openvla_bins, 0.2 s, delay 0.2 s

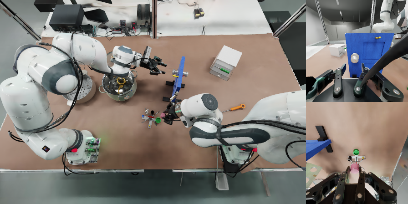R 71 83 770, -42 24 88, -20 92 -34, 32. L 82 -229 863, 94 28 19, -20 92 -34, 56. Camera 935, -1 -35 -94

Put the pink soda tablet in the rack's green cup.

124 132 143 128 128 128 0 128 128 128 128 128 128 167
